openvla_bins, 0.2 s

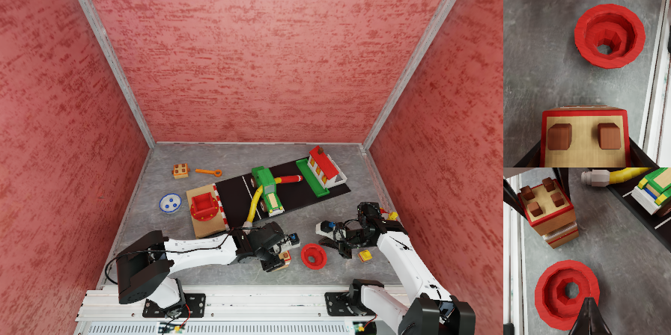R 248 264 793, -70 32 64, 22 -75 62, 0. L 96 304 794, 55 39 74, 27 75 -60, 63. Camera 886, 1 -63 -78

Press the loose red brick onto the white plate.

128 128 128 128 128 128 0 127 129 129 128 128 128 60
